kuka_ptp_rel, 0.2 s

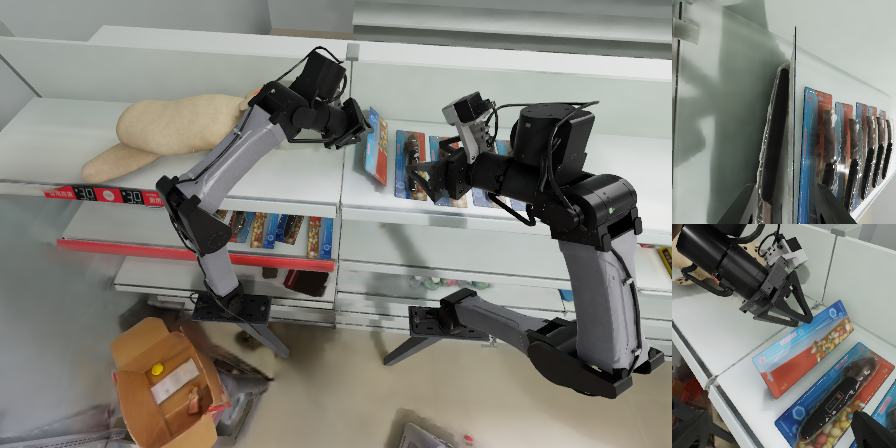R joints 29 57 98 -67 -15 -7, 187 -144 450, 63 65 -43, 71 -70 -1, 91. L joints -40 100 117 -57 14 -58, 339 -28 360, 43 -65 -63, 2 -69 72, 37. Camera -195 4 842, 51 3 -86, 7 -100 1

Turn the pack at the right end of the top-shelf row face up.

R: GRIP(91.7)
L: PTP_REL {A1 -0.17, A2 0.34, A3 -0.41, A4 0.82, A5 -0.14, A6 -0.12}
L: GRIP(35.7)
